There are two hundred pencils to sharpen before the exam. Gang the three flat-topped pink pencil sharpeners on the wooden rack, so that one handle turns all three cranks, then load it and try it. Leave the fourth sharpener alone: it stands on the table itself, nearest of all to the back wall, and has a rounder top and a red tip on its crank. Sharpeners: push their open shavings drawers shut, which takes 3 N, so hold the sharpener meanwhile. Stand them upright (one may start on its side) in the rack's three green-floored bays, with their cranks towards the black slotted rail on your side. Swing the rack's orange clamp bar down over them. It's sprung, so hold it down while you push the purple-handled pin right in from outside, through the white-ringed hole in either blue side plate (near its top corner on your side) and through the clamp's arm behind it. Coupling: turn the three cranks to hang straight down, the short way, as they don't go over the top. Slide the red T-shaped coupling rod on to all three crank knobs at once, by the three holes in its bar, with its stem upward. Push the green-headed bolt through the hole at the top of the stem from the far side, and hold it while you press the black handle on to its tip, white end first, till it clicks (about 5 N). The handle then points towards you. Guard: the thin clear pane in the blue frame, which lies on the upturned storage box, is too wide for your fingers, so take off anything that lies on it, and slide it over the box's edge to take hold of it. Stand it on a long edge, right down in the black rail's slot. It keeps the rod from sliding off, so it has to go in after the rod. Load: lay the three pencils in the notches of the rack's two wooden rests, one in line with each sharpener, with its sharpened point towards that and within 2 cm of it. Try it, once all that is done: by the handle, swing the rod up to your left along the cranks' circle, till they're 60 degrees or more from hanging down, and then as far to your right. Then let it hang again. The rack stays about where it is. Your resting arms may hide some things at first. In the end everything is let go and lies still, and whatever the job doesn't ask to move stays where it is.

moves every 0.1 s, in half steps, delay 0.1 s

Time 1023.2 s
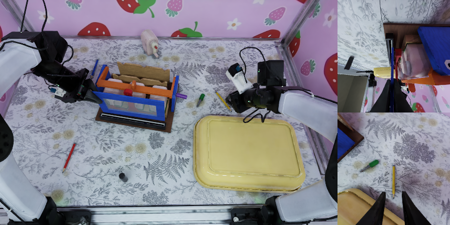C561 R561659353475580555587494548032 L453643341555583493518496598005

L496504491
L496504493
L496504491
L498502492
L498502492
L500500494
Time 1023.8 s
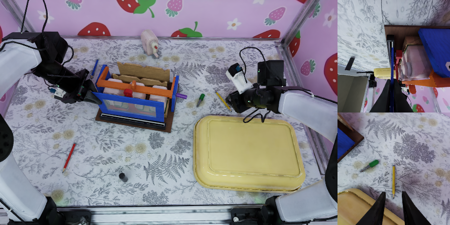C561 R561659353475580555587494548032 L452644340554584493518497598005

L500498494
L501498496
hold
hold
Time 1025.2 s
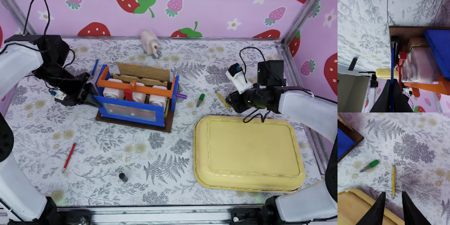C561 R561659353475580555587494548032 L452645338553584490520499598005

L496500509
L496500509
L496502509
L496500507
L495500505
L497500503
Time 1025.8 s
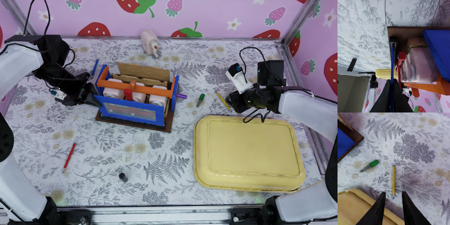C561 R561659353475580555587494548032 L452645339553584491520498598005

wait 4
L500502500498500499496
L498504500
L498506500498498499496
L500510500
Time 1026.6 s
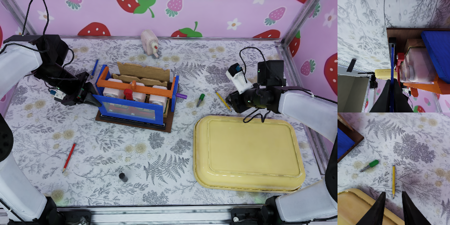C561 R561659353475580555587494548032 L451645339553584492519497598005

L502514501
L502518501
L502522501
L502528501
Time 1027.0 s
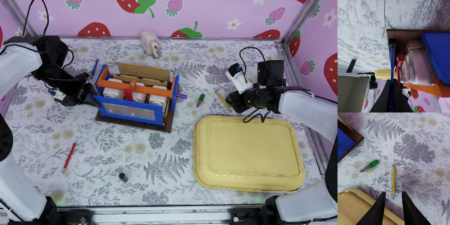C561 R561659353475580555587494548032 L451647339553584492519497598005

L502530501
L502530501
L502526501
L502522501
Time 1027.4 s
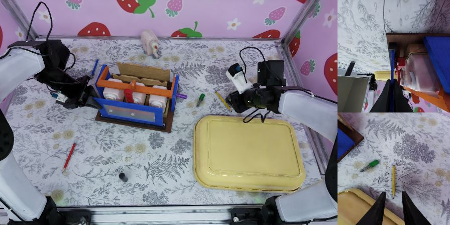C561 R561659353475580555587494548032 L451650339554584492519497598005

L502520501
L502514501
L502508501
L502504501
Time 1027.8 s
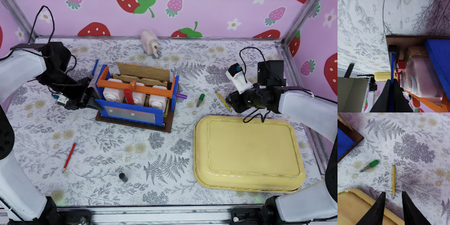C561 R561659353475580555587494548032 L451652339554584492519497598005

L502502501
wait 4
R497514505
R492530510
R489544515
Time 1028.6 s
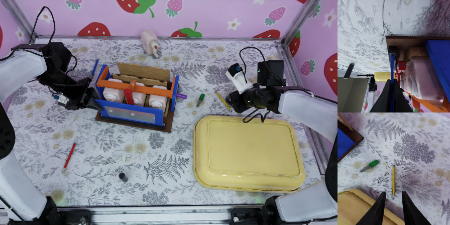C561 R560659354475580555587494549032 L451652339554584492519498598005

R487548516
R490538519
R494520518
R496514517
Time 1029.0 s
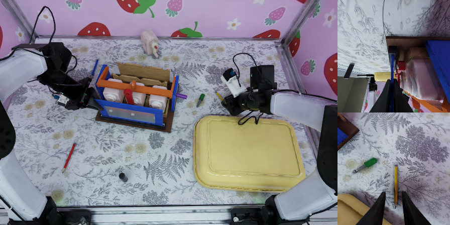C561 R559667355475581553587495550032 L451652339554584491519498598005

R496512516
R495518514
R497520511
R496518509
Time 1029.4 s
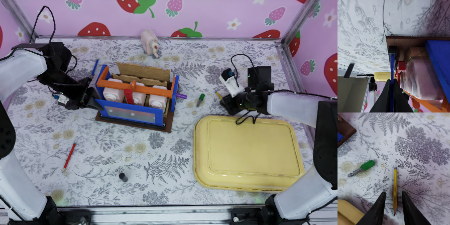C561 R558669356475580554587494550032 L451652340554584491519499598005

R498516509
R498514509
R498512507
R499508504
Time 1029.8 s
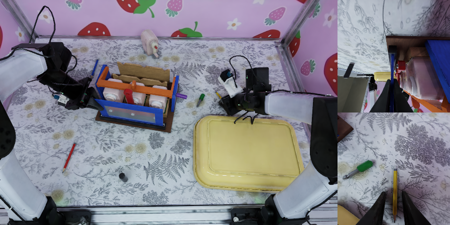C561 R558672357475580554587494549032 L451652340554584491518499598005

R499504504
R500504502
R500504502
R500504502
R500504500
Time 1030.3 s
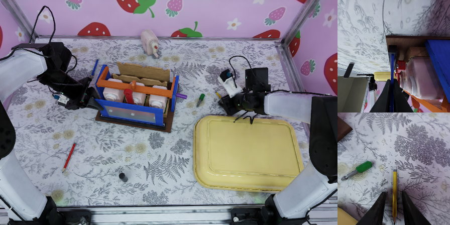C561 R558672358475580555587494549032 L451652340554584491518498598005

hold
hold
hold
R500500500500498500468
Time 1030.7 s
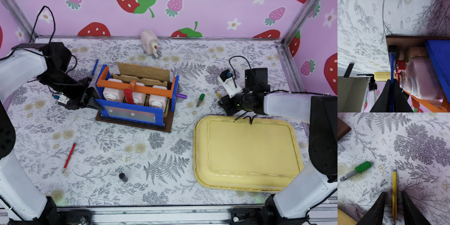C561 R558672358475580555587494548032 L451652340554584491518498598005

R500502500500498500468
R500502500500498500488
R500502500500498500495
R500500498500498500495
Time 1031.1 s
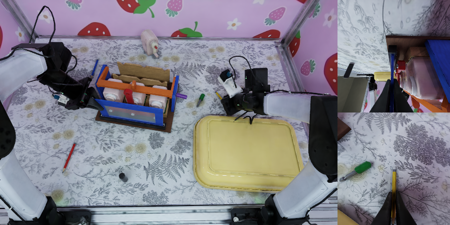C561 R558672358475580555587494548007 L451652340554584491518498598005

R500502498498498500495
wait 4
R498482499 L500500500500500502514
R498464499 L500500500500500502513
R480442503500506502495 L498500499499500502510
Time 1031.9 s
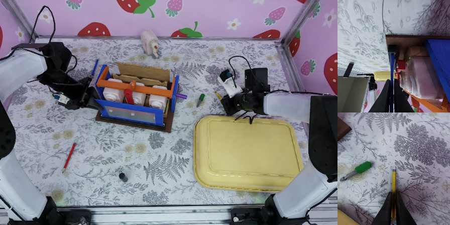C561 R557672358475580554587494549007 L452652340555583491518498598011

R465420509502512501495 L491506498
R462414514506514500495 L491508498500500506500
R457406525508522500495 L489498499500500506500
R457408525506528500495 L485488500500500506500
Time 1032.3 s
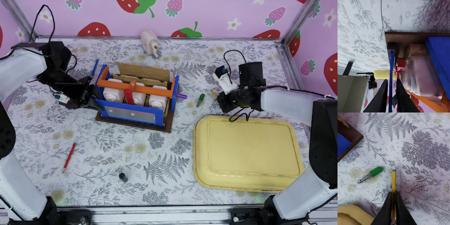C561 R551666358475581553587495549007 L452651340556582491518498598016

R449410525506532500495 L484478500
R466424519506528500495 L485482500
R458410521506534500495 L481468497
R447394526506540500495 L476452496
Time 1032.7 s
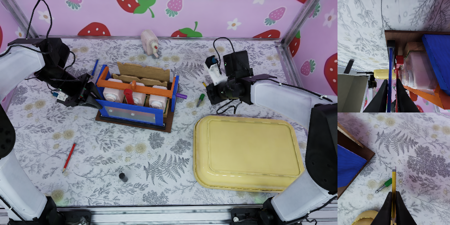C561 R542658360479582554591496542007 L452648340555583491518499598016

R434386531509542502495 L476446502503504505500
R433400527509542502495 L476452504506508507500
R455434518500542500495 L479464499506512509500
R460460514495544497495 L481478505509518512500
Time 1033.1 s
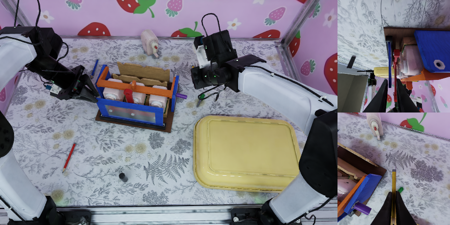C561 R526640366485578560596496528007 L449640342554584493519496598016

R454462516497544497495 L483490513512524515500
R450456515500544498495 L482500519515528517500
R444466516501544498495 L481512523513530519500
R445480518503546497495 L481520523513530519500
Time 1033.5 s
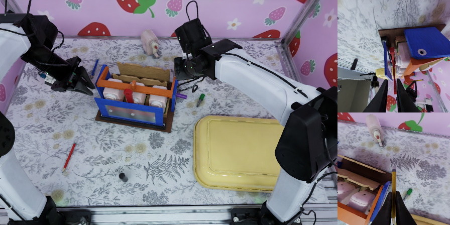C561 R514636369494580559599497514007 L447635346549587496528489595016

R449494519503546497495 L484520525513532519500
R454518516501544496495 L484518527516532521500
R459528517503542497495 L483518531518534522500
R469530514505538497495 L482520527518532520500
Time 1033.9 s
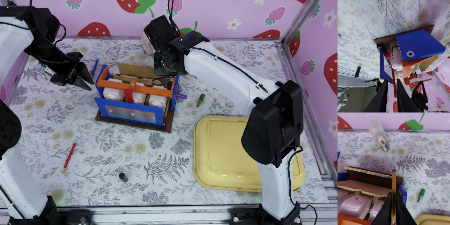C561 R502640373504581558600497498007 L446635350542591498540483590016

R482534511505532497495 L480522534520536522500
R490534511508526498495 L477524541522538523500
R502522510510520498495 L478526551525542527506
R505508513512516499495 L476528553528544528506
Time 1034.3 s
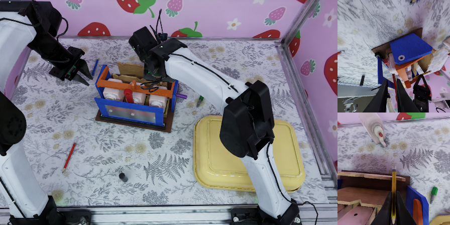C561 R498649373510582556599495490007 L444636354535594502553479582017

R505496511512512499495 L477530557530546529505
R502494510510510499495 L474532560532546529500
R502492508510508499495 L473532565532546529500
R502492508510508498495 L474534569534546528500
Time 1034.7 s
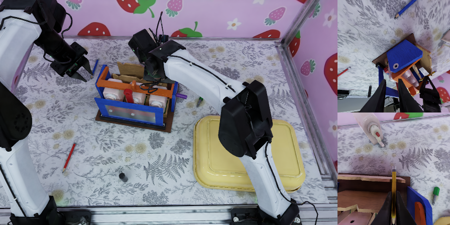C561 R499650374511582556599495487007 L442638359526596508570476568023

R504492507508508498495 L475534570535546530505
R502492508508506498495 L477534572537546530505
R502492508508506498495 L477538572535546530500
R501492506506504499495 L477546572535546530500
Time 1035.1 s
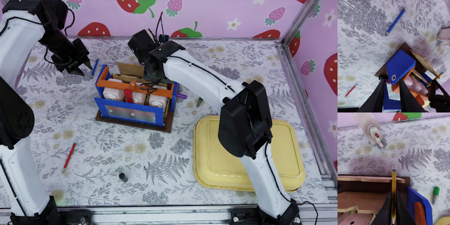C561 R499650374513581557599495485007 L439640366518597519584475549027

R501494506 L473552571533546531500
R501496504 L471554571533544531500
R500496502 L472552575535544530500
R499496502 L470552578537544530500
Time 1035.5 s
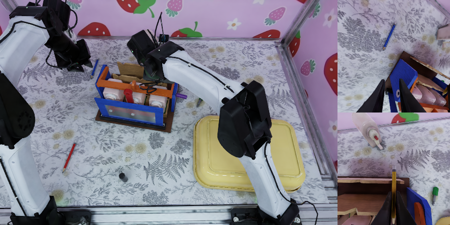C561 R499649375514580559598494483007 L436646372513595529594479528027

R499494502 L472552577537544530500
R499494502 L474548575536540528500
L476540566531532525500
L476534560528526522500
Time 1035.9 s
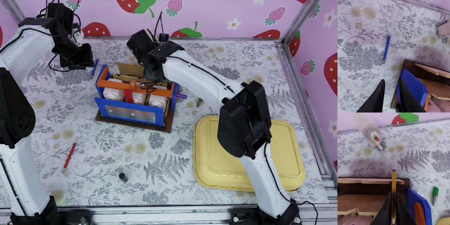C561 R499649375514579559598495483007 L434652378511592539599486506027

L477530555526522520500
L477532549521520519500
L478532543518516516500
L479532538516514514500
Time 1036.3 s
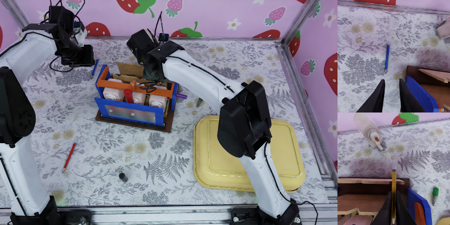C561 R499649375514579559598495483007 L433654383510588546600492494027

L479528532514510513500
L481528532514510513500
L481530530514512513500
L482530527511510512500
